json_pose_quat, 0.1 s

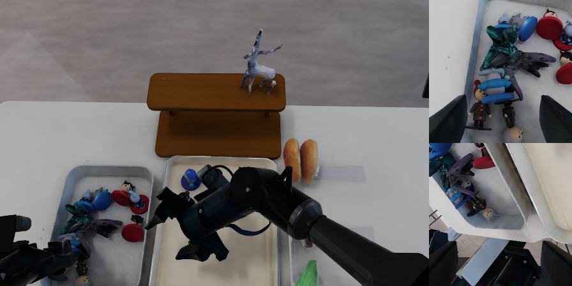R 247 113 153, -12 69 -72, -49 -67 -56, 68. L 226 329 132, 60 -4 -80, 10 -99 13, 58. Camera 5 -12 866, 52 7 -85, 6 -100 -4
{"right": {"position": [0.247, 0.113, 0.153], "rotation": [0.346, -0.902, 0.213, 0.149], "gripper": 0.068}, "left": {"position": [0.226, 0.329, 0.132], "rotation": [0.045, 0.946, 0.070, 0.314], "gripper": 0.058}}

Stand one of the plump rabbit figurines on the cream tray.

{"right": {"rotation": [0.346, -0.902, 0.212, 0.149], "gripper": 0.069}, "left": {"position": [0.220, 0.335, 0.124], "rotation": [0.077, 0.940, 0.160, 0.292]}}
